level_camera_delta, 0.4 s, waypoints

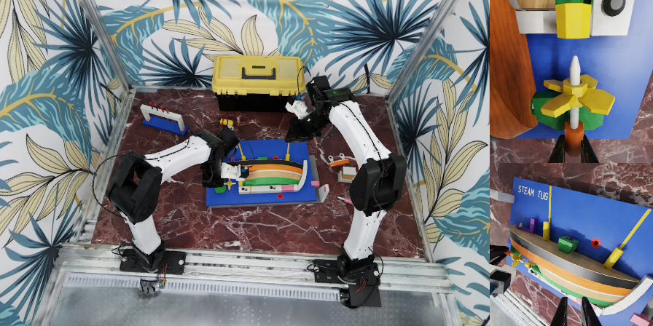R 150 793 543, -48 88 8, 85 43 31, 12. L -98 911 442, -2 100 0, 4 0 -100, 13. Camera 979, 1 87 50, 100 -1 0

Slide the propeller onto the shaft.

R500500500500500500499 L506499501499499501487
